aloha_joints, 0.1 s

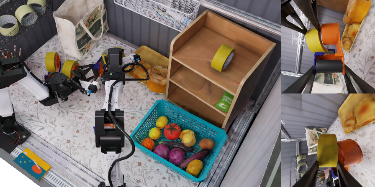R joints 34 107 89 -12 -7 76, 457 24 228, 66 58 -48, -24 -44 -86, 42. L joints -35 103 30 73 -20 75, 397 102 156, 97 -24 1, -5 -24 -97, 61. Camera -249 -593 1248, 49 33 -81, 55 -83 -1
[-0.612, 1.798, 0.528, 1.270, -0.357, 1.311, 0.67, 0.587, 1.869, 1.562, -0.203, -0.115, 1.326, 0.47]

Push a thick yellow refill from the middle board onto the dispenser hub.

[-0.608, 1.797, 0.527, 1.274, -0.349, 1.311, 0.22, 0.579, 1.820, 1.508, -0.192, -0.122, 1.326, 0.00]
